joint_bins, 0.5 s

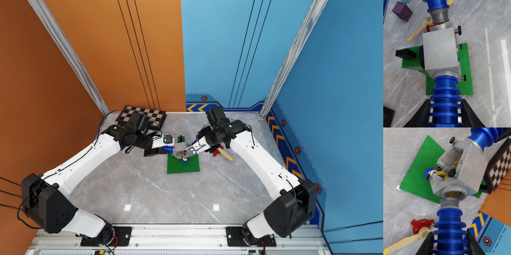R joints 25 90 87 -54 -15 -101, 338 -96 218, 35 46 -82, 65 50 56, 40. L joints -25 90 81 -49 28 61, 322 68 193, 20 -60 -78, -97 0 -24, 39. Camera -54 -64 796, 64 1 -77, 0 -100 -1

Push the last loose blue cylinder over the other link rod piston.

130 127 127 130 126 131 0 128 128 128 128 128 128 0
